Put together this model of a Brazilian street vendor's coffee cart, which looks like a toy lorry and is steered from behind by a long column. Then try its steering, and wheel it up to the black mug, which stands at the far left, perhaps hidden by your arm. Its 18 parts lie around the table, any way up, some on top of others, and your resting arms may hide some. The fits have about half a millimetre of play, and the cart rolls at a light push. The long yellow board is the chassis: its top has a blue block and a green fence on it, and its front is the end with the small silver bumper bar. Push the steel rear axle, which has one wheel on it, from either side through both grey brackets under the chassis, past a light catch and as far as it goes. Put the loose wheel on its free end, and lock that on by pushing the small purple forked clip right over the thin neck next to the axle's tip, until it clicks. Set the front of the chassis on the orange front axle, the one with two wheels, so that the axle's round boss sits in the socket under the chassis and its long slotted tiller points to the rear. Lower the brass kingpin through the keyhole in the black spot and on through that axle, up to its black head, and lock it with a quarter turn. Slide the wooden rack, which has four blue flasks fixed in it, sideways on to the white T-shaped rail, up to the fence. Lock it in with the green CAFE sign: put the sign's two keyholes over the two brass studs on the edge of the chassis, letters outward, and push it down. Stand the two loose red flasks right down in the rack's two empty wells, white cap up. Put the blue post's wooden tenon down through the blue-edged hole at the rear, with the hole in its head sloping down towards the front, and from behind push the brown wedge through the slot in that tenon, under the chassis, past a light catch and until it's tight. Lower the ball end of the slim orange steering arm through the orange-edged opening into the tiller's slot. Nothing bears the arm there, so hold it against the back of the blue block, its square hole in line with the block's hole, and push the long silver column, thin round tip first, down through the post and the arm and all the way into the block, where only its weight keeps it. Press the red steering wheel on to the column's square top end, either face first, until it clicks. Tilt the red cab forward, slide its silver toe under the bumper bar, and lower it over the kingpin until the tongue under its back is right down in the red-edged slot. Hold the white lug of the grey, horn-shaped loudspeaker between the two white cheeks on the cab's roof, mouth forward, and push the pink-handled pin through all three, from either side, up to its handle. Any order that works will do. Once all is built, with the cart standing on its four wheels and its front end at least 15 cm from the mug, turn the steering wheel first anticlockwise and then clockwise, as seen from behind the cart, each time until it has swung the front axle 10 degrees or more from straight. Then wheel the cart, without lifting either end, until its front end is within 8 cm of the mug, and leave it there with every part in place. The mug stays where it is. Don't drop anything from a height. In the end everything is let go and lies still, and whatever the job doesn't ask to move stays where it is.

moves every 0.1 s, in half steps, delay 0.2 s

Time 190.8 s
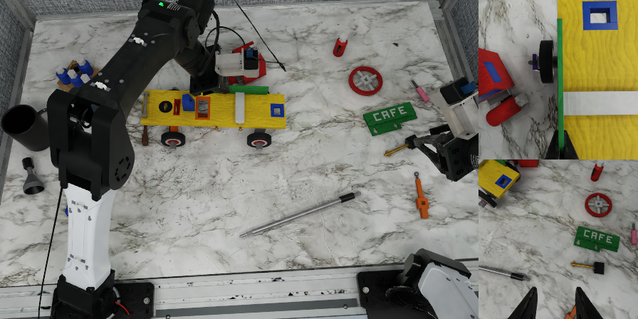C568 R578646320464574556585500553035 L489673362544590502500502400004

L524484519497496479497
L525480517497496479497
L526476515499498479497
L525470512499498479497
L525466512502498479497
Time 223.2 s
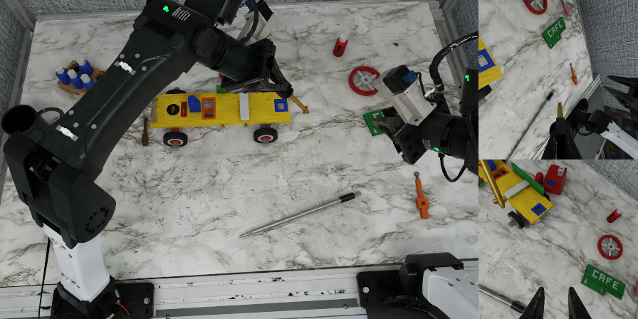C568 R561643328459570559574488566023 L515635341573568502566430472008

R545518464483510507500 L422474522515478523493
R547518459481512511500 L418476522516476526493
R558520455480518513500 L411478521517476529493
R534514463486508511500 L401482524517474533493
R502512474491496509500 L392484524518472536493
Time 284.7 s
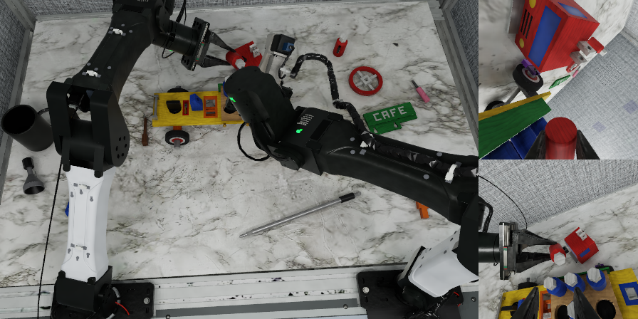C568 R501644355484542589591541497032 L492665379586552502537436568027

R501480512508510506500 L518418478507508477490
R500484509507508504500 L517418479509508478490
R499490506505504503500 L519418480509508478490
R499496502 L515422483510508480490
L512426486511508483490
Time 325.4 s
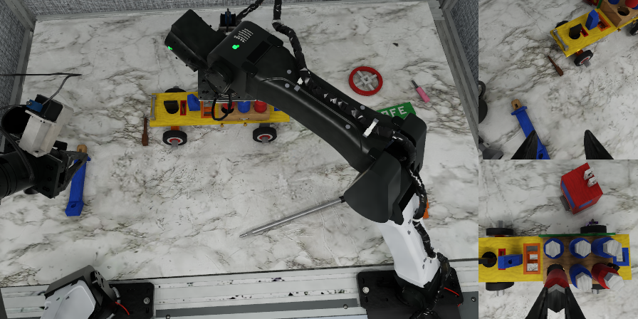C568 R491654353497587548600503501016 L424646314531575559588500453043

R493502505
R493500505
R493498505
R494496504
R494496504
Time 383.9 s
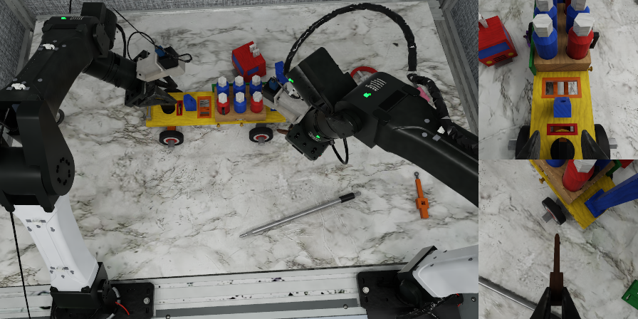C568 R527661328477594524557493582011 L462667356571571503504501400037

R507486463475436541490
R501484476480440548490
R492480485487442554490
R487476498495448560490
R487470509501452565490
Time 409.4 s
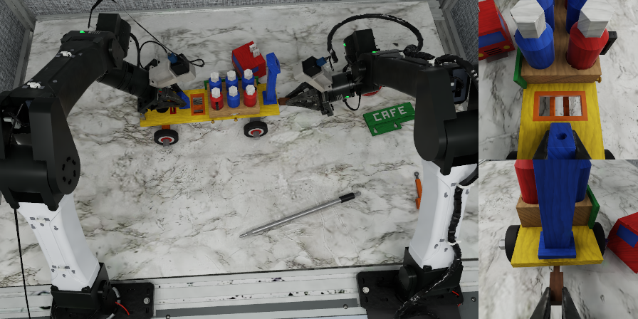C568 R523684362408540495495503600011 L465675358570571505509497400018

R473498500505488507490 L528504489504512500490
R473500500505488507490 L528504489504512500490
R473500500505488507490 L528504489504512500490
R473500500505488507490 L528504489504512500490
R469498500505490507490 L528504489504512500490
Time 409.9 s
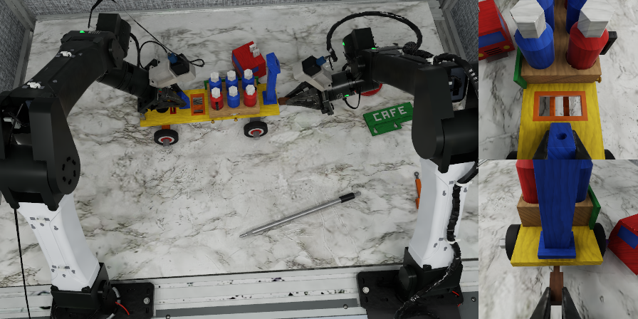C568 R523684363409540493493503600011 L465675358570571505509497400018

R467500499505490507490 L528504489504512500490
R461498498505490507490 L528504489504512500490
R456500498505490507490 L528504489504512500490
R452500498505490507490 L528504489504512500490
R447498498505490507490 L528504489504512500490
R444498497505488507490 L528504489504512500490
R439500497505488507490 L528504489504512500490
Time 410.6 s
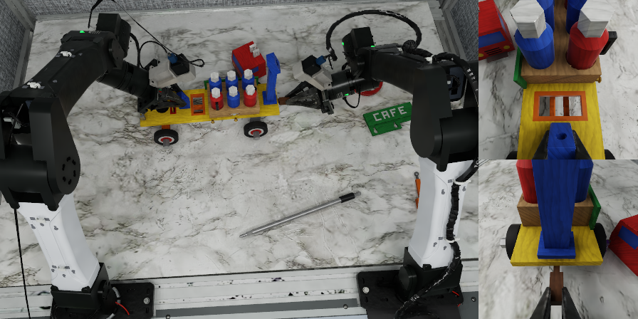C568 R523684363409540492493503600011 L465675358570571505509497400018

R436498497508488506490 L528504489504512500490
R432498497508486506490 L530504488504512500490
R435498497508486506490 L530502488504512500490
R437498496508486506490 L532502489504512500490
R438498494507486508490 L535502488504512500490
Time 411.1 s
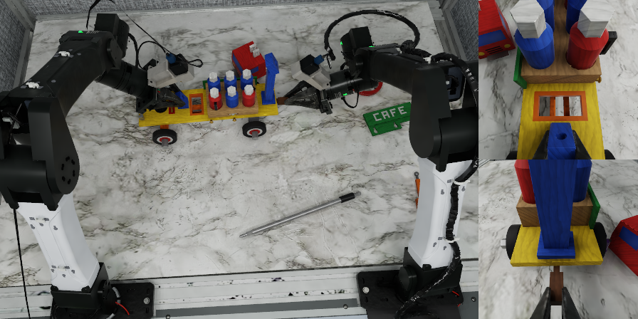C568 R522684363409540492493504600011 L464675358570571505509498400018

R440498495507486508490 L535502488504512500490
R440498495508486506490 L535502488504512500490
R440498495508486506490 L535502488504512500490
R440498495510486507490 L535502488504512500490
R440498495509486509490 L535502488504512500490
R457498492506492505490 L535502488504512500490
R471498490504496504490 L535502488504512500490
R481500488504498502490 L535502488504512500490
R490498488503500499490 L535502488503510499490
R494496490 L536502487501510498490
R496496489501500498490 L531502487501508498490
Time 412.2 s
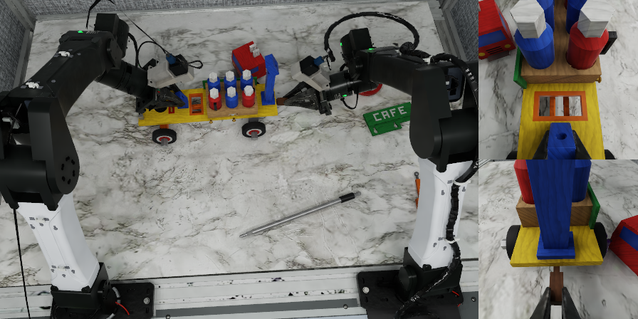C568 R522684362408539493494504600011 L465675358570571505508500400018

R497496487501500498490 L528502485499508497490
R497496483501502498490 L525502486498508499490
R498496481 L522502487498506499490
R498496481 L518502487498506499490
R494496486 L513502488
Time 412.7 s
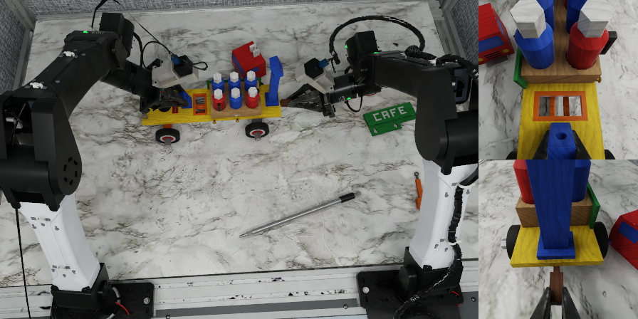C568 R524685361408540496497503600011 L467675358570571504506500400018

R490496488 L507502490
R487496489 L506502492
R487496489 L506502492
R487496489 L505502494
R487496489 L505502494
R486496488 L505502494
R485496490 L505502494
R485496495500498500490 L505502494
R485498499 L505502494
R483498498500498500517 L505502494
R483496498500498500517 L505502494
R483496498502498501514 L505502494
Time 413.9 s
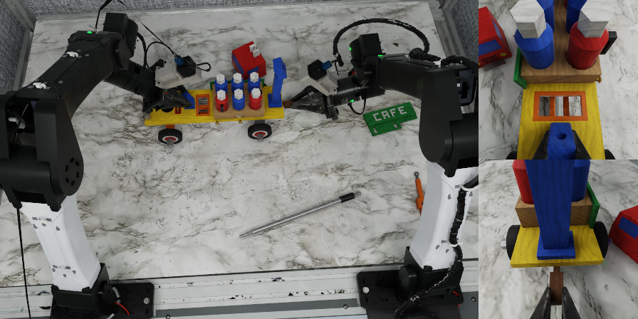C568 R525685361408540496498504600013 L468675357570571504506500400018

R490496502 L493500496
R496492507 L481500502
R497490510 L480500504
R521480508 L483500503
R545470509 L486500502
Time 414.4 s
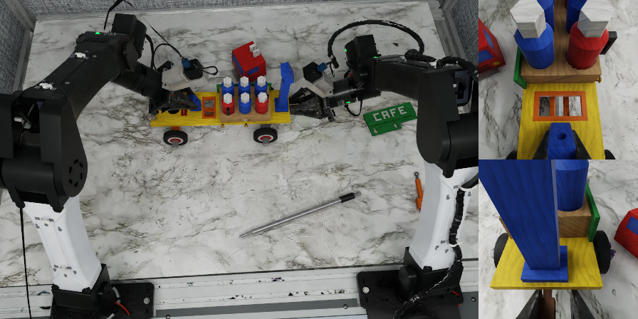C568 R523686359409541495497505600027 L472675356570571502502500400018

R566460506504500500500 L490500502
R583452508505502498500 L496500503
R578468496505500485540
R567484486508496470540
R555498478511492456532
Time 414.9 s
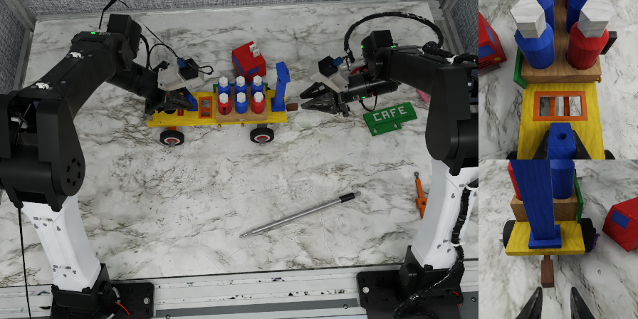C568 R535682362410543498499503600045 L470675356570571502503500400018

R549504478512488448512
R554508482514488445506
R557512484513488442500
R561512486512488439500
R563512485512488439500
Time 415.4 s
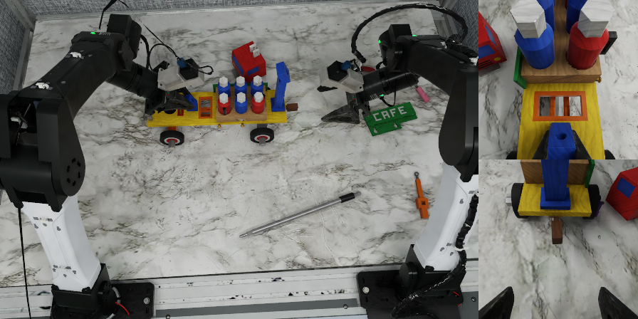C568 R543683359423564498496498600077 L470675356570571502503500400018

R566508484511488438500
R568506485510488440500
R572504482508488439500
R573504483508488439500
R578500483506488438500
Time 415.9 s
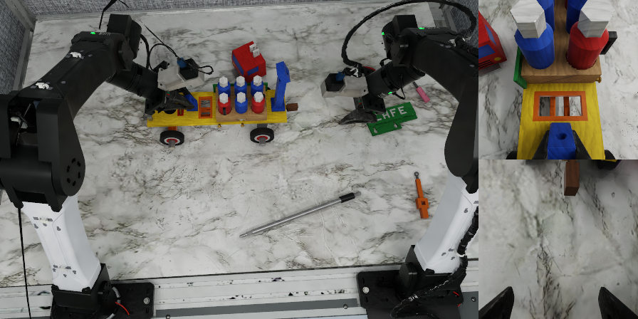C568 R555686358452588501488493599077 L470675356570571502503500400018

R578496483506488438500
R582492483504488437500
R584488484504488437500
R583486486503488439500
R576486486503490444500
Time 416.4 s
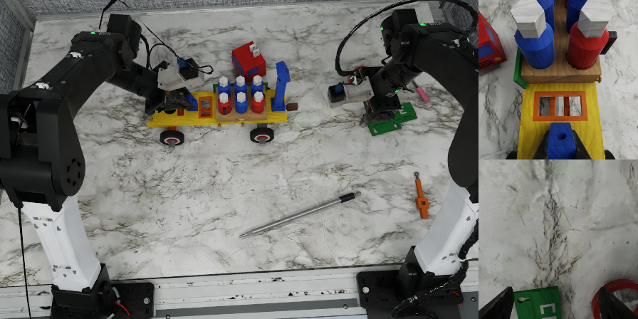C568 R566685357482598505481492598077 L470675356570571502503500400018

R567486486502492452500
R557492488500492460500
R548494493501494467500
R541496494500494473500
R533496496501494476500
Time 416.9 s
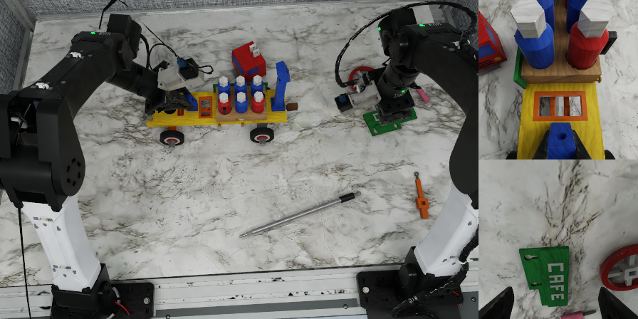C568 R577684357511599507476496597077 L470675356570571502503500400018

R531496500502494479500
R530498499502494479500
R530498499501494480500
R522498500501494485500
R516496499499494488500
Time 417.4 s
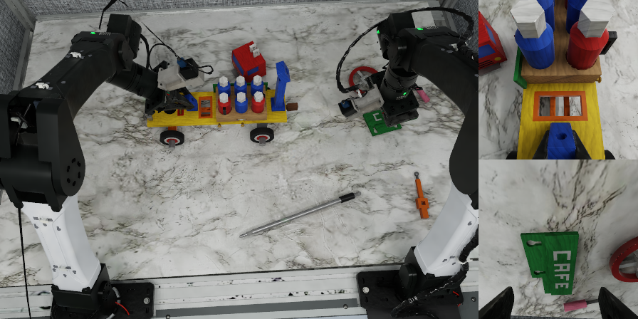C568 R582685356520598508475498597077 L470675356570571502503500400018

R512494499500496491500
R511496496499496493500
R509496496499496493500
R509496496499496493500
R506496496498496495500
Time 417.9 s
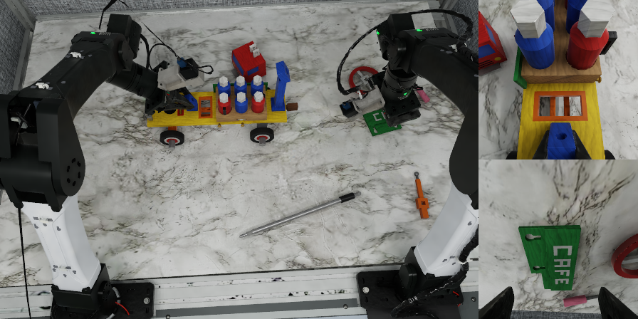C568 R583685357523597509474497597077 L470675356570571502503500400018

R504494497
R501494498
R501496498
R501496498
hold
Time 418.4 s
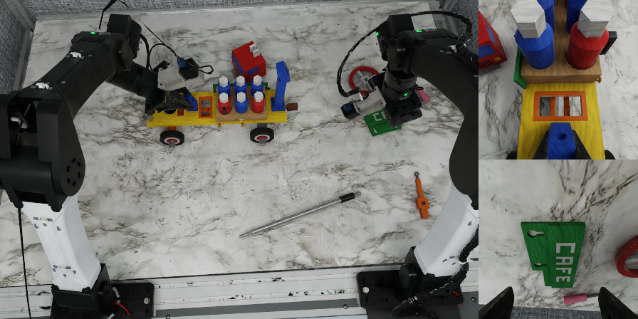C568 R584685357525596509472499596077 L470675356570571502503500400018

hold
hold
hold
hold
hold
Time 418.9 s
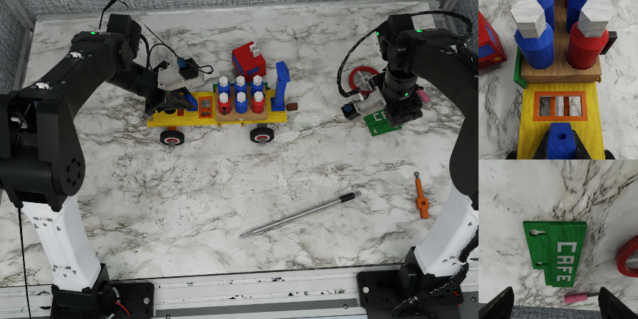C568 R584685356525596508472499596077 L470675356570571502503500400018

hold
R506510501499502502500
R513522500497502501500
R518534500496502500500
R522544500495502502500
R519544498493502501500
R513548500493502501500
R509552500493500501500
R507554499493500501500
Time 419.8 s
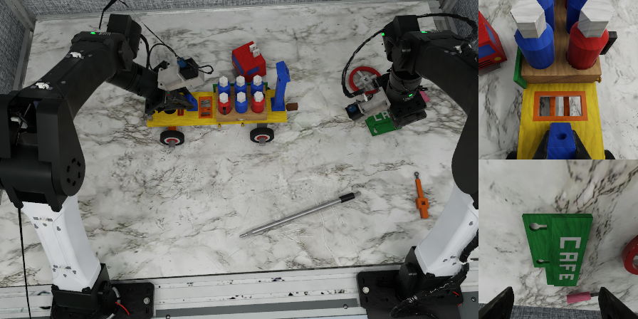C568 R586686356526596508473499596077 L470675356570571502503500400018

R508552497493500501500
R509552500
R509550500
R510550498
R506546496
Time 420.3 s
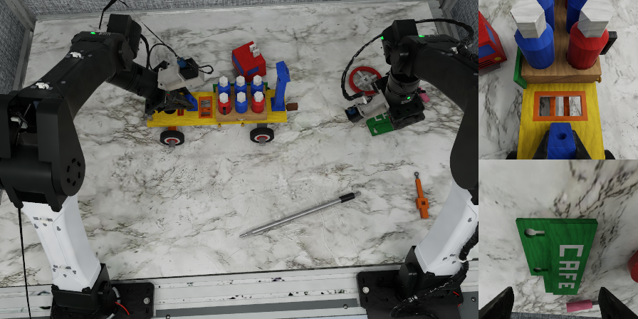C568 R587690357526596508472500596077 L470675356570571502503500400018

R504540496
R504536496
R504534496
R504534493495502502500
R504530493
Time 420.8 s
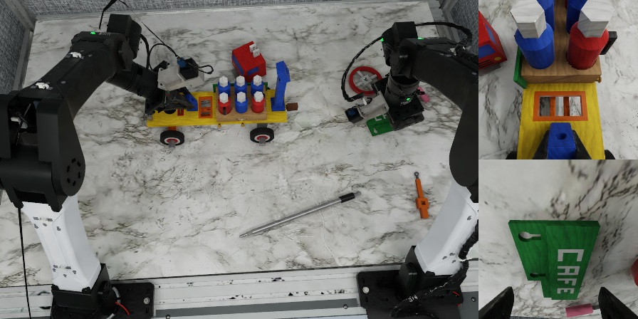C568 R588692357526596508472499596077 L470675356570571502503500400018

R502518496
R499506502
R498500504
hold
R497498501500500500460
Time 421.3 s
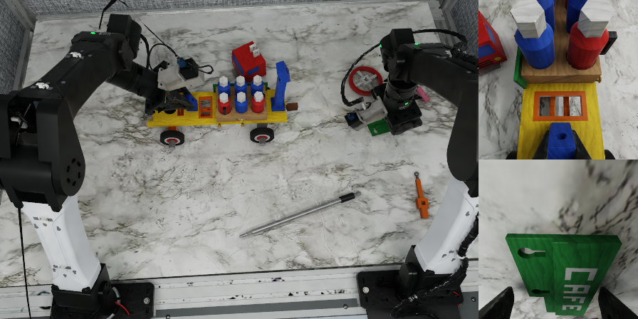C568 R589696356526596505473502596077 L470675356570571502503500400018

R498498499500500500460
R498498499500500500460
R498498499500500500460
R498498499500500500460
hold
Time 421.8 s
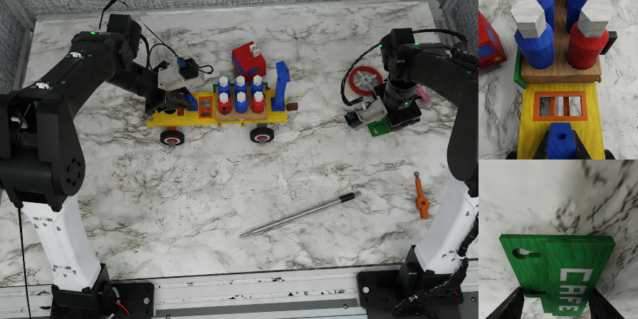C568 R588696357526596506473502596059 L470675356570571502503500400018

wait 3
R499472497
R499444497
R497420479
R495400464504500496490
R488388434513496488490
R481392408516492481490
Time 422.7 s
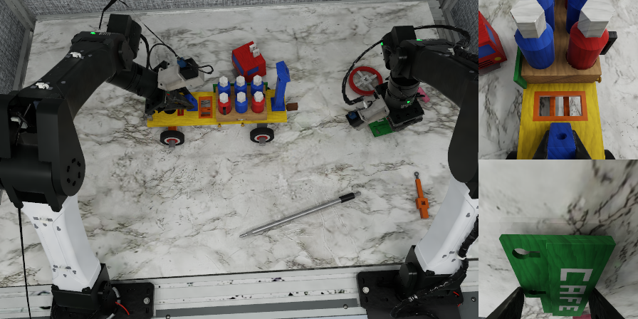C568 R588690354526597504473503596059 L470675356570571502503500400018

R473418411522488473490
R474438436529486468490
R474456476541488467490
R473466505549488469490
R469464531557490475490
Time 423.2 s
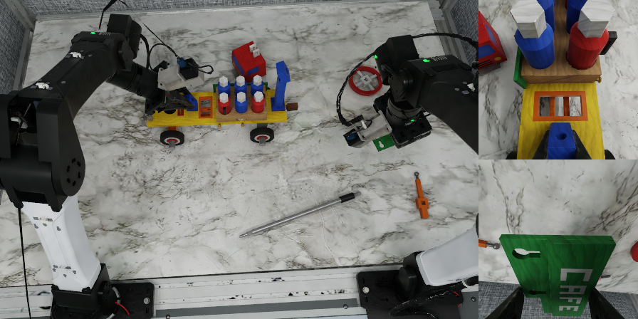C568 R581676339534593517463496593059 L470675356570571502503500400018

R463460544564492478490
R456456552568494485490
R449452553571494488490
R442448554572496494490
R436442553576498500490
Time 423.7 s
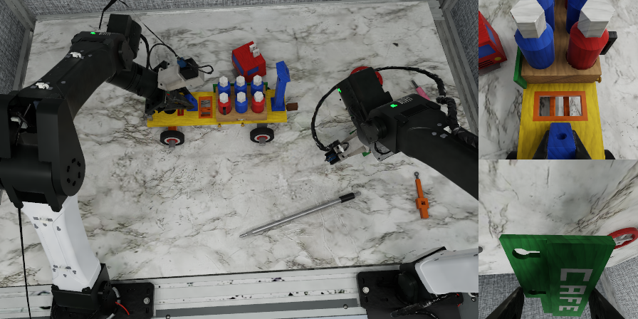C568 R571674339542580544450479584059 L470675356570571502503500400018

R429436548578500505490
R427432544578500510490
R424428536577502516490
R422426531576504522490
R420428521573506528490
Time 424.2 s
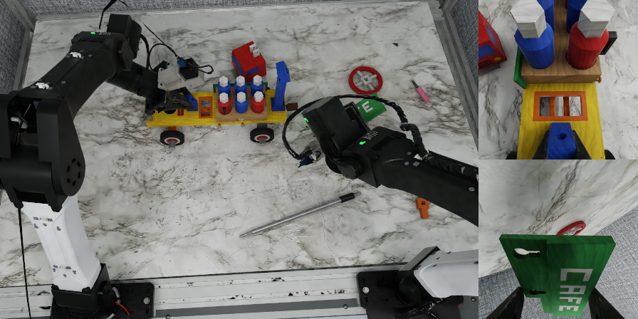C568 R555671344536557574442452566059 L470675356570571502503500400018

R420432514572508531490
R420438505567508536490
R421438497567510540490
R423440489564512545490
R424440482562512551490
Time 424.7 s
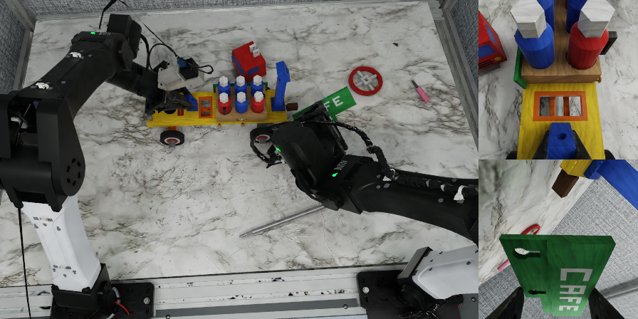C568 R539665344526536589446429545059 L470675356570571502503500400018

R453446488547514544490
R454452484543514548490
R449458481543514553490
R457466483536512545490
R445474484534510548490
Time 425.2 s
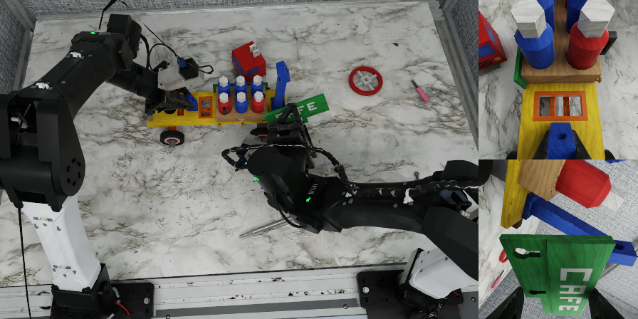C568 R523662340521516596462411523059 L470675356570571502503500400018

R441470488533512554490
R440476490531512555490
R436490495528510552490
R441500506524510550490
R445508513522510546490
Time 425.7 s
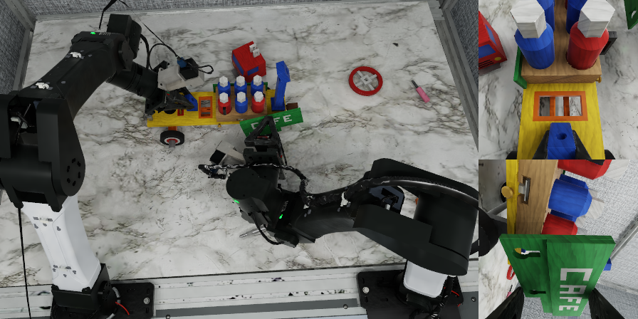C568 R511666337518508598477403512059 L470675356570571502503500400018

R457502510518508540490
R468496511514508534490
R476492513513508529490
R479496516511506523490
R486500515510506521490
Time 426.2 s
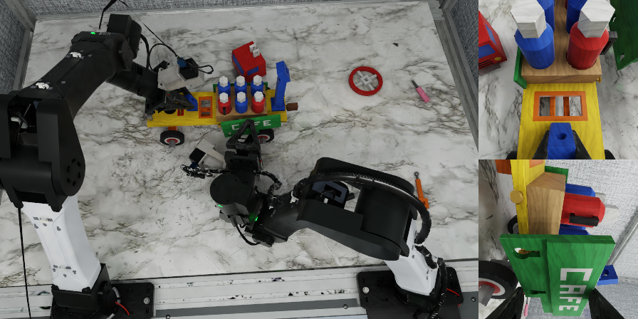C568 R501672340518504598490401506059 L470675356570571502503500400018

R491500513509506518490
R489494513509506518490
R491492513509506518490
R491492513507506517490
R493494514507504517490
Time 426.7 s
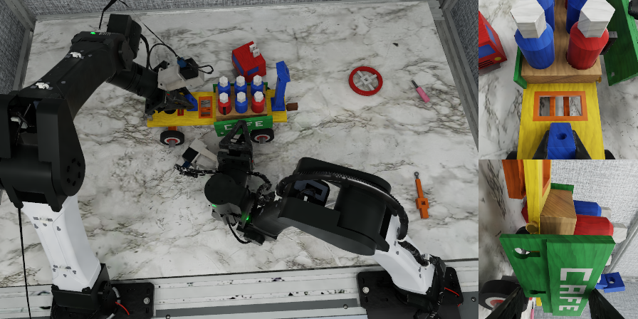C568 R498675341518503598493400505059 L470675356570571502503500400018

R494492513507504517490
R497492510505504516490
R499488506506504514490
R499486506506504514490
R499484506506504514490
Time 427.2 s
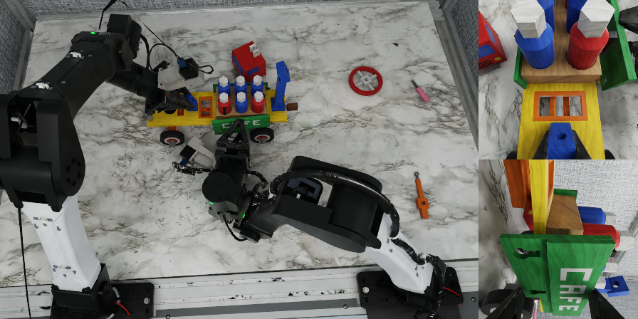C568 R497676343519503598493400504059 L470675356570571502503500400018

R499486506506504514490
R500488504504502513490
R501492503504502509490
R502496501502502505490
hold
